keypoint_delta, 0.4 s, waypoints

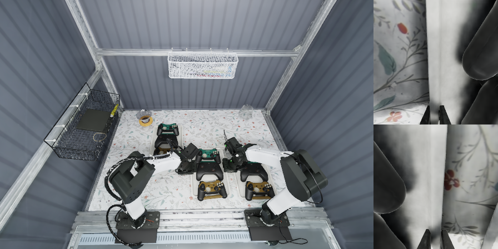R 229 846 361, -21 98 4, 98 21 3, 11. L 25 840 353, 28 95 15, 96 -29 1, 10. Camera 867, 0 77 64, 100 0 0

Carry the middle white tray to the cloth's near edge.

R503509493509502492487498491 L499512496496502491514497491
